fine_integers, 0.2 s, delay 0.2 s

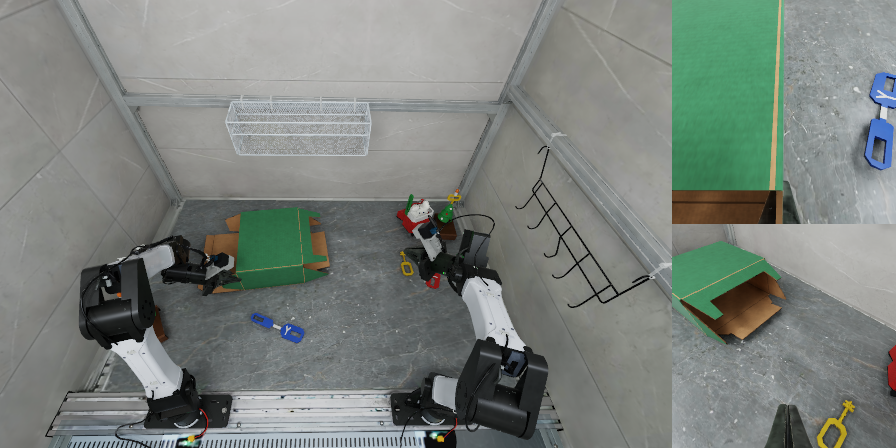R 348 -265 201, 64 64 -43, 71 -70 0, 0. L 329 235 84, 15 -84 -52, -99 -13 -8, 2. Camera -124 -42 876, 65 -2 -76, -1 -100 2
34815,-26541,20054,-21779,-9085,-13748,0,32850,23463,8395,17107,-15669,10311,241

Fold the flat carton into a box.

34808,-26540,20045,-21792,-9061,-13742,0,30601,22679,8139,17252,-14681,8657,0
